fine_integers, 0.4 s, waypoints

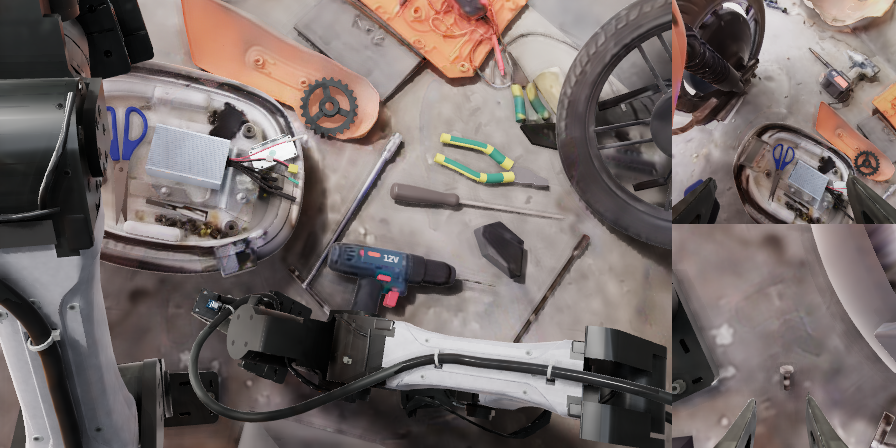R 87 96 59, 18 41 -90, 91 -41 0, 33. L 318 272 425, 69 17 -70, 30 -95 7, 91. Camera 48 154 884, 21 -22 -95, -5 -98 21
8724,9614,5929,-23854,-15397,-5612,3348,31821,27222,42515,-28114,-4783,-11884,9137

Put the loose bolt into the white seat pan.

9393,10280,1387,-24621,-15565,-5009,3374,31813,27218,42506,-28116,-4779,-11874,9180
